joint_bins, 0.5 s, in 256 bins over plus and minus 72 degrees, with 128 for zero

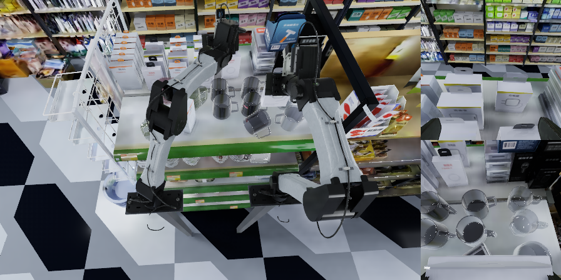R joints 1 61 68 -49 2 2, 308 -233 272, 74 -3 -68, -4 -100 0, 83. L joints -34 128 117 -13 -32 -15, 574 -48 251, 94 0 -35, 1 -100 2, 91. Camera -188 23 827, 47 -2 -88, -6 -100 -1

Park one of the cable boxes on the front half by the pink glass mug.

128 129 128 128 128 128 209 125 158 162 118 127 123 254
